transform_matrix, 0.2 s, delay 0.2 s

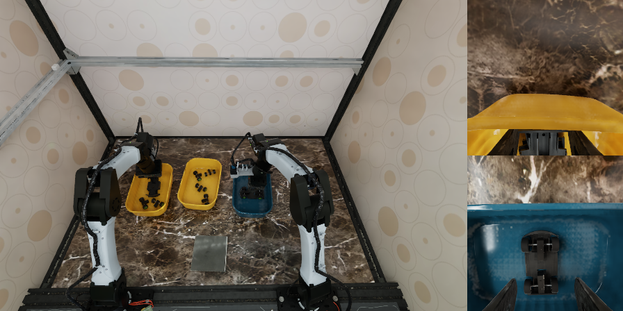R 404 -140 71, 2 25 -97, 100 -5 1, 59. L 483 291 32, 25 2 -97, 10 -100 1, 50. Camera -116 -44 866, 65 -2 -76, -2 -100 2
right matrix: 0.050 0.999 0.020 0.404 0.968 -0.053 0.245 -0.140 0.246 0.007 -0.969 0.071; gripper: 0.059
left matrix: 0.963 0.095 0.251 0.483 0.095 -0.995 0.015 0.291 0.252 0.009 -0.968 0.032; gripper: 0.050

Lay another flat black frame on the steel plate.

right matrix: 0.329 0.934 0.138 0.420 0.896 -0.355 0.268 -0.070 0.299 0.035 -0.954 0.117; gripper: 0.058
left matrix: 0.963 0.095 0.251 0.482 0.095 -0.995 0.015 0.291 0.251 0.009 -0.968 0.065; gripper: 0.044
